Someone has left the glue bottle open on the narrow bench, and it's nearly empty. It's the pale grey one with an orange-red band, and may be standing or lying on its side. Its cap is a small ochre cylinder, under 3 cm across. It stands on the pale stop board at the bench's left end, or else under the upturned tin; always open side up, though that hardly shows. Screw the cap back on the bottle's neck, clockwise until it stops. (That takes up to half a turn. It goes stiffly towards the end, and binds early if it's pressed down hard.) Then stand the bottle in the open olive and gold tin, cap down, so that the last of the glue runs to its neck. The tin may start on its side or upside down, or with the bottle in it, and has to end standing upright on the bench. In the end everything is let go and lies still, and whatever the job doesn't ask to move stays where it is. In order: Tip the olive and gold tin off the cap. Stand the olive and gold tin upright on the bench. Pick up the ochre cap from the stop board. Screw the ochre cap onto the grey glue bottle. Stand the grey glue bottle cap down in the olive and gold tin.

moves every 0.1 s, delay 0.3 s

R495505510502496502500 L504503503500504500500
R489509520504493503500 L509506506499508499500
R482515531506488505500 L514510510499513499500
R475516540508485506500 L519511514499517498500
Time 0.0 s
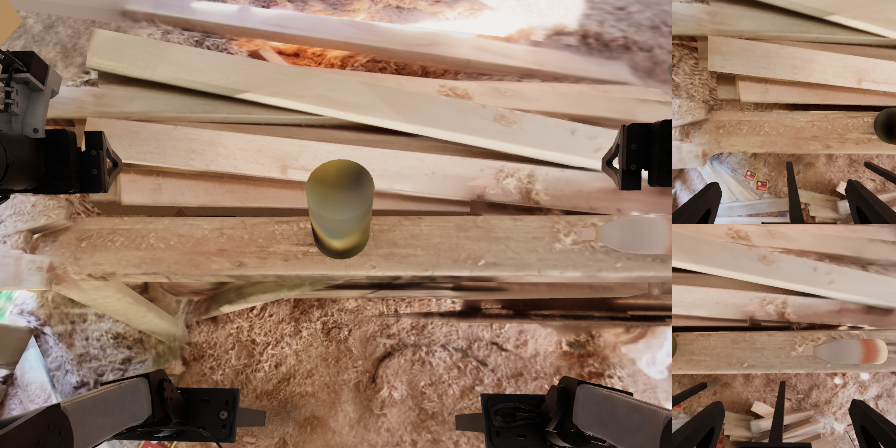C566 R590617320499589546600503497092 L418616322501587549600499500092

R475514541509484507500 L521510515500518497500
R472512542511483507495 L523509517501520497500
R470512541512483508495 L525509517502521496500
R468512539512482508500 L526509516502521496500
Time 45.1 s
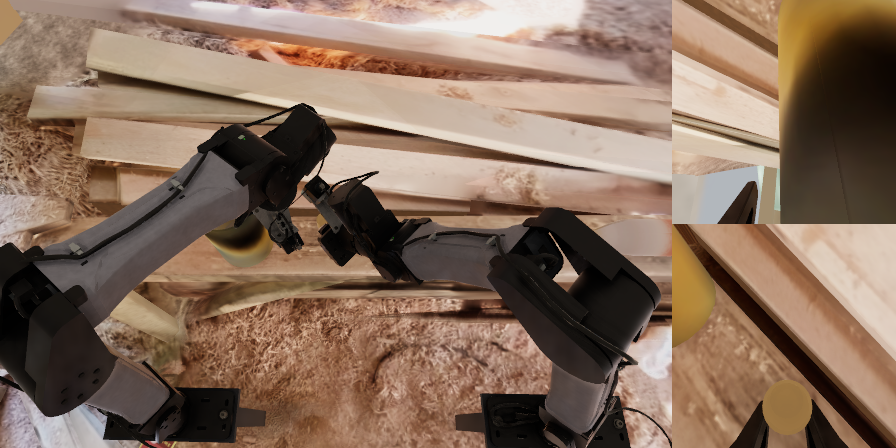C566 R489687333449572548569500572027 L460653337461578549419497441039

L501498501
L501498501
L502498501
L502498501
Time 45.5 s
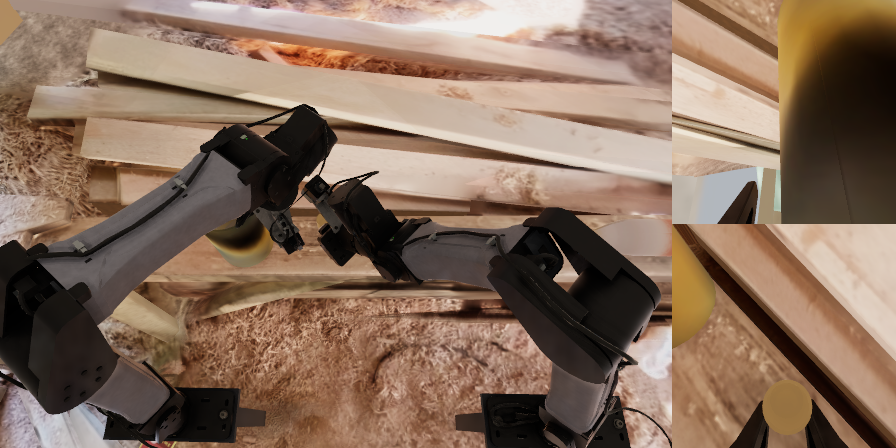C566 R489687333449572548569501572027 L460653337461578549420497440039

L501498501
L500499500
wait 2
R502489498 L502489497
R504477497 L504478494500500499500
R507462496500502502490 L505468490499499496500
R507445496500504505490 L504466484497498494500
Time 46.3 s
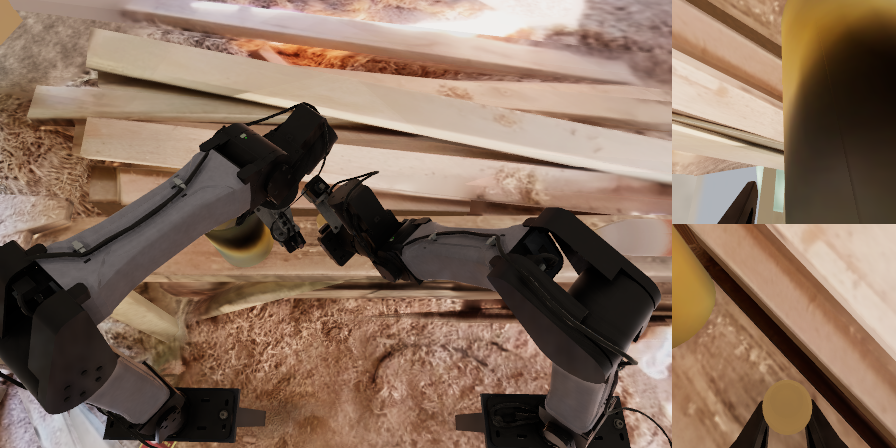C566 R490688333450572548569501572027 L460653338462578550420499440039

R508439499500508511490 L503472479494496489500
R509444500499512514490 L501478476493494485500
R512456500496514516490 L500484474492492481500
R514465500495516518490 L500484474492491478500
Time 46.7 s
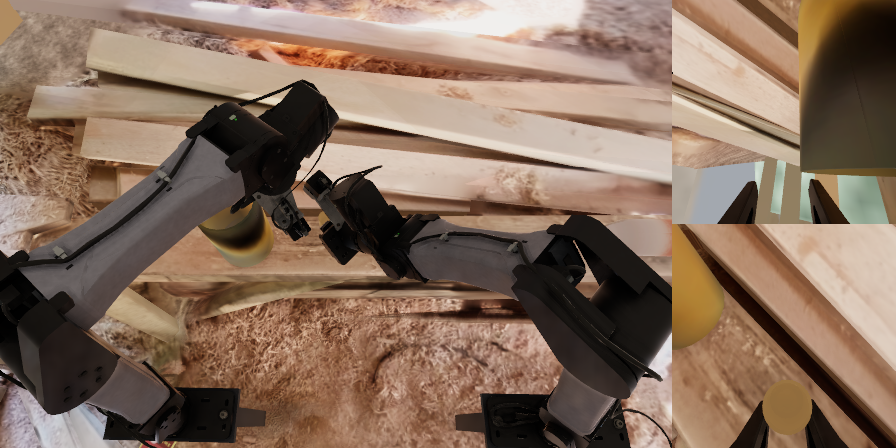C566 R491677332449571549571503570027 L463642338467580550421506439039

R517470499494517519490 L501482477493490476500
R520471500493518520490 L502481480493489475500
R519468502495518522490 L505482480492489474500
R517464504496517524490 L507483480492490474500
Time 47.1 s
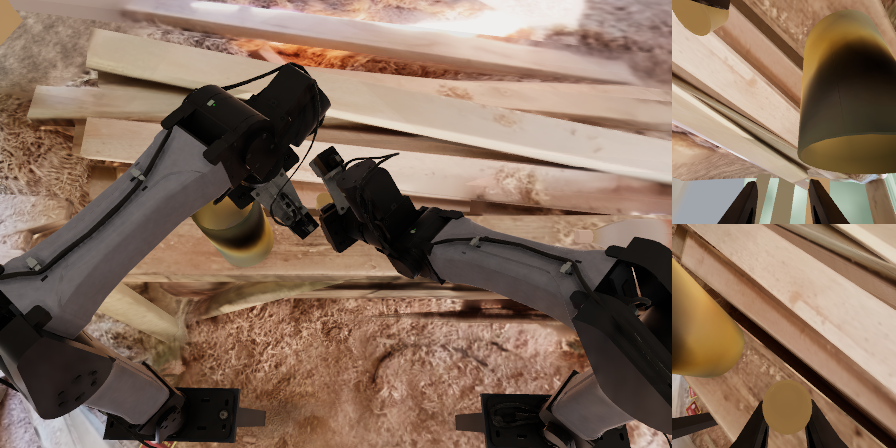C566 R492666332444564553578518560027 L466639333480588543428516433039

R517462503497517526490 L509482480491490474500
R516461503497516527490 L510481481491490473500
R515461502497516527490 L512480482491490473500
R514460503498515527490 L513480482490491473500
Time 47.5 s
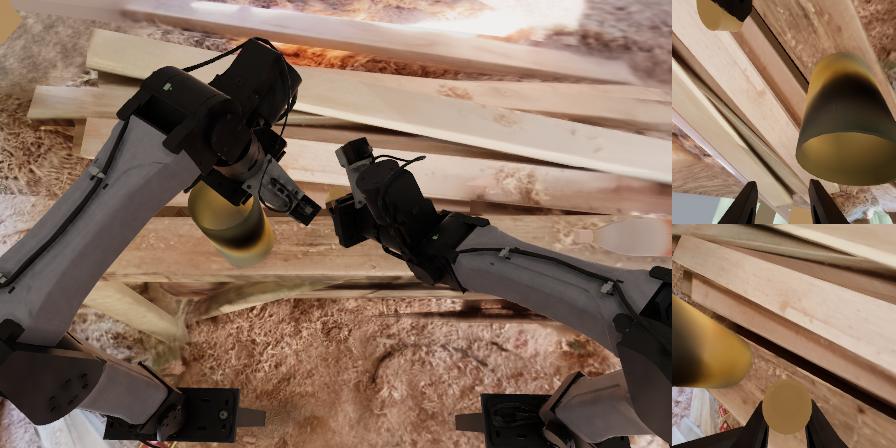C566 R496660331443559557582534547027 L467635331494593536439525425039

R513460503498515528490 L515479483490492473500
R512461503497514528490 L516477483490492472500
R511461503497513528490 L517477484489492472500
R511461503497513528490 L518476484489492472500
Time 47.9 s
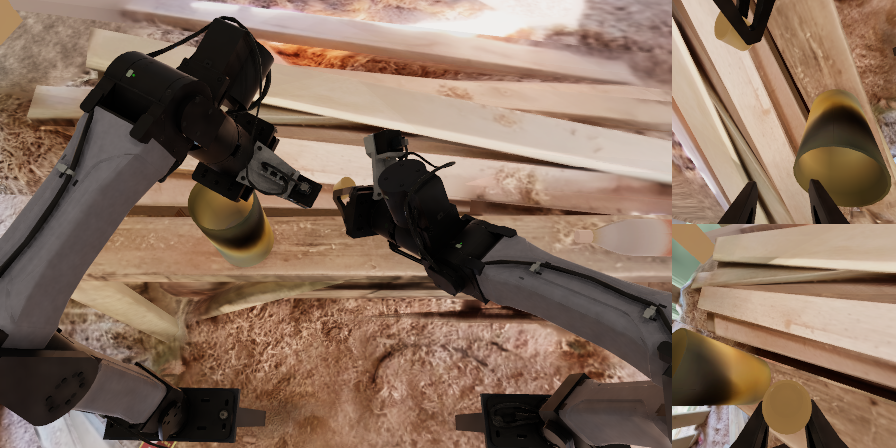C566 R499650331440548563577557530027 L471631328515595528456532416039

R512461502498513529490 L520475485489493472500
R512461502498512529490 L521475485488493472500
R514461502498512529490 L522473486487494471500
R514460502498512529490 L524471488487495471500
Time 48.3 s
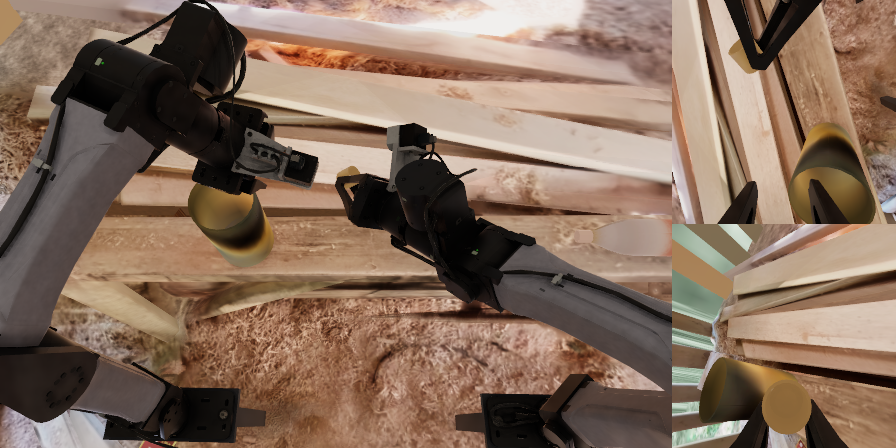C566 R500642331437538567564575517027 L475628327534592520471530409039

R516460502497512529490 L525471490487495471500
R517460501497512530490 L527472492486496471500
R518460500497511530490 L529473495485497471500
R519461500497510530490 L530473499485498471500
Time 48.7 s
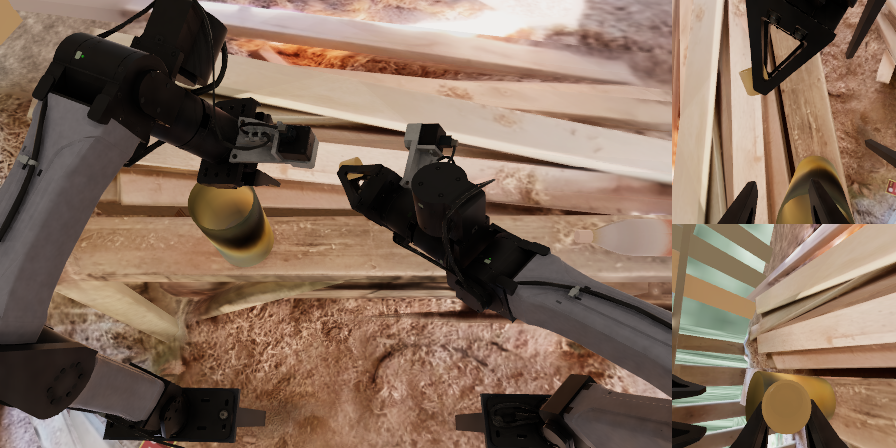C566 R501634331435528571544589506027 L480623324553584512484523404039

R519461499497509530490 L533474502485499472500
R520462498497509530490 L534474504484499472500
R521463497497508530490 L534472506484500472500
R521464497498508529490 L533471506485501473500
